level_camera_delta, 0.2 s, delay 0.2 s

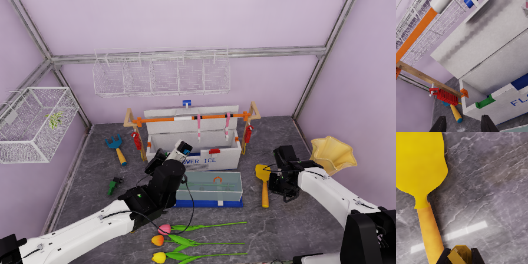R 307 738 358, 11 97 24, 96 -4 -29, 22. L -116 548 393, -15 26 95, 73 68 -7, 36. Camera 809, -1 74 67, 100 1 0

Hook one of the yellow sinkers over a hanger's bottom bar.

R501539437463497515478 L459554471488471468501
